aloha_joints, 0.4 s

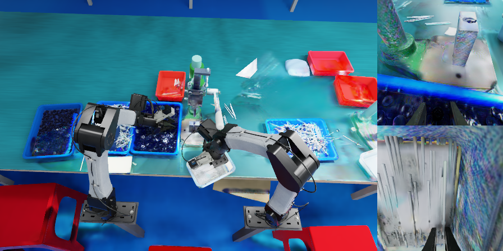R joints 45 100 59 -43 -4 -75, 216 -80 -4, 2 12 -99, 87 49 8, 12. L joints -11 118 61 0 55 52, 382 93 12, 14 -87 -48, -99 -16 0, 29. Camera -165 14 904, 52 1 -85, 3 -100 1
[-0.192, 2.056, 1.056, -0.005, 0.968, 0.908, 0.31, 0.782, 1.750, 1.026, -0.742, -0.071, -1.309, 0.13]

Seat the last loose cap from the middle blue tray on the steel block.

[-0.184, 2.075, 1.044, 0.021, 0.965, 0.902, 0.33, 0.783, 1.759, 1.021, -0.719, -0.070, -1.307, 0.12]
